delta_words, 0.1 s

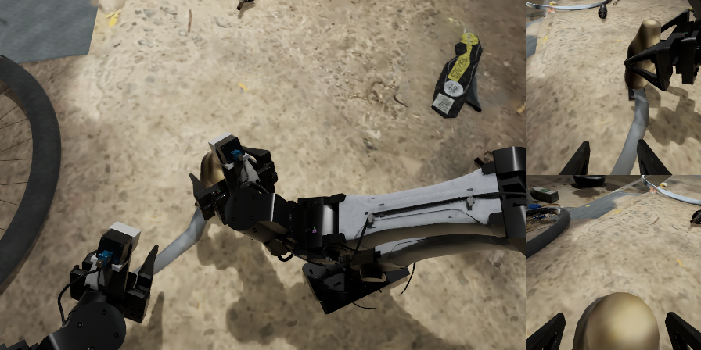R 24 612 266, -51 43 75, 81 -5 58, 93. L -89 597 118, 28 45 85, 95 1 -32, 45. Camera 715, 15 91 38, 99 -16 0

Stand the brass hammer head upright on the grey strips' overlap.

R right 13 up 8 near 7 cw 1 tipright 1 open 1 L right 0 tipaway 0 open 1
